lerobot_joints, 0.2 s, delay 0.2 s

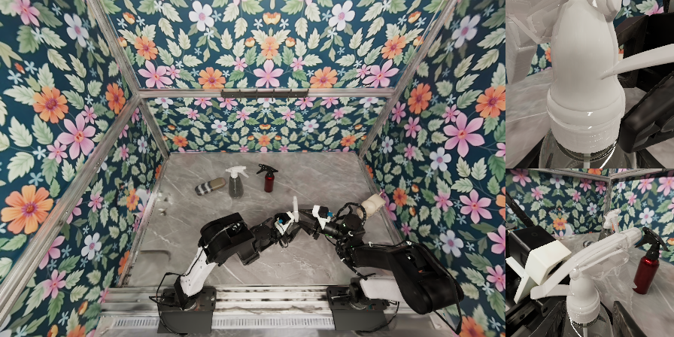R joints 15 77 8 65 -48 -5, 250 -112 168, 46 89 -5, 89 -46 5, 42. L joints -58 123 38 85 -1 1, 262 -107 110, 54 -84 -1, -84 -54 -3, 64. Camera -113 69 903, 64 0 -77, -1 -100 0
{"right_j1.pos": 14.7, "right_j2.pos": 77.1, "right_j3.pos": 8.3, "right_j4.pos": 65.5, "right_j5.pos": -48.1, "right_j6.pos": -5.1, "right_grip.pos": 45, "left_j1.pos": -58.1, "left_j2.pos": 123.0, "left_j3.pos": 38.5, "left_j4.pos": 85.1, "left_j5.pos": -1.0, "left_j6.pos": 1.4, "left_grip.pos": 69}

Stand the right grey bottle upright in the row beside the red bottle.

{"right_j1.pos": -4.1, "right_j2.pos": 52.8, "right_j3.pos": 6.4, "right_j4.pos": 48.4, "right_j5.pos": -68.2, "right_j6.pos": -2.7, "right_grip.pos": 46, "left_j1.pos": -58.0, "left_j2.pos": 117.9, "left_j3.pos": 38.1, "left_j4.pos": 80.2, "left_j5.pos": -0.7, "left_j6.pos": 0.2, "left_grip.pos": 57}
